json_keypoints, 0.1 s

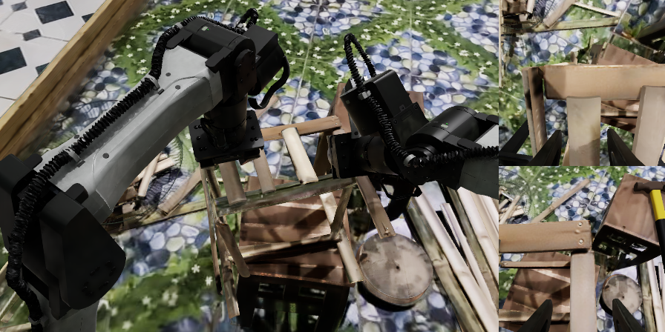R 344 -130 455, 63 7 -78, 13 -99 1, 57. L 331 78 464, 17 3 -99, 18 -98 0, 44. Camera -48 61 961, 59 -3 -80, -6 -100 0
{"right": {"points": [268.9, -138.9, 548.0, 339.1, -91.9, 454.5, 349.1, -168.0, 455.2]}, "left": {"points": [310.8, 74.4, 582.5, 336.7, 47.3, 464.2, 325.0, 109.7, 464.4]}}

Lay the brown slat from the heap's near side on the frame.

{"right": {"points": [257.9, -148.3, 574.6, 335.6, -95.7, 490.3, 346.4, -172.5, 488.1]}, "left": {"points": [297.4, 86.2, 612.0, 330.9, 52.3, 497.3, 319.5, 115.2, 493.3]}}
